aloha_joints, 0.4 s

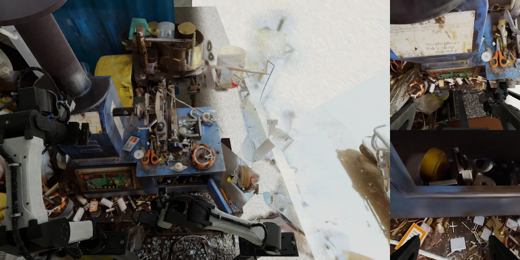R joints 78 162 89 -2 54 67, 227 97 -189, 83 -2 -56, 2 -100 6, 76. L joints 13 76 98 -85 6 11, 268 353 303, 47 -1 -88, 0 -100 1, 94. Camera -142 -29 933, 57 -1 -82, 0 -100 2
[0.220, 1.326, 1.708, -1.478, 0.105, 0.192, 1.00, 1.362, 2.832, 1.560, -0.028, 0.950, 1.171, 0.81]

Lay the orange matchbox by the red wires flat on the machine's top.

[0.220, 1.326, 1.708, -1.478, 0.105, 0.192, 1.00, 1.390, 3.014, 1.867, -0.181, 1.029, 1.251, 0.86]
